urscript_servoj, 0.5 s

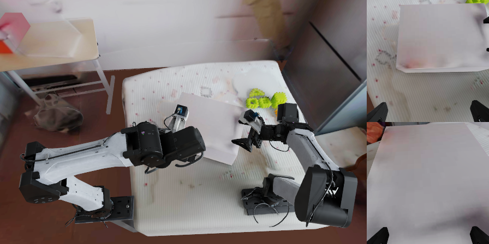R joints -12 61 32 -37 -55 -63, 229 -216 124, 39 76 -52, 89 -46 0, 94. L joints -81 82 85 -70 -34 -51, 141 19 256, 60 -23 -76, -39 -92 -2, 94. Camera -172 22 865, 53 -3 -85, -7 -100 -1
servoj([-0.2137, 1.0698, 0.5580, -0.6501, -0.9628, -1.0948]) # right
rq_move(3) # right
servoj([-1.4196, 1.4324, 1.4815, -1.2206, -0.5898, -0.8933]) # left
rq_move(1) # left

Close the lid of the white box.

servoj([-0.1997, 1.0621, 0.5328, -0.6296, -0.9504, -1.0697]) # right
rq_move(0) # right
servoj([-1.4196, 1.4324, 1.4815, -1.2206, -0.5877, -0.8933]) # left
rq_move(0) # left
